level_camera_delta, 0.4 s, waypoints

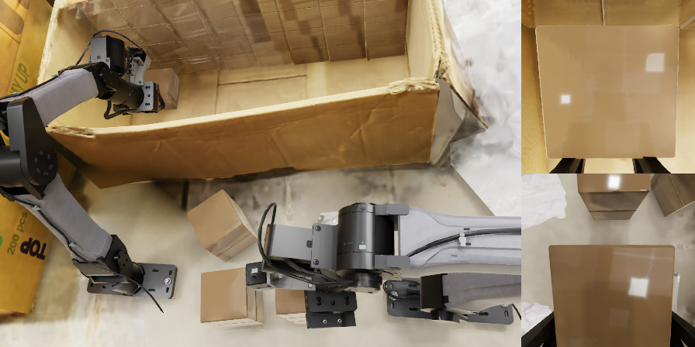R -87 683 115, -33 94 -1, -4 0 100, 92. L -483 806 585, 3 94 35, 100 0 -9, 43. Camera 853, -23 88 41, 97 25 0

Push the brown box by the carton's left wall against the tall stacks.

R502505500500500499500 L503500523506500499499
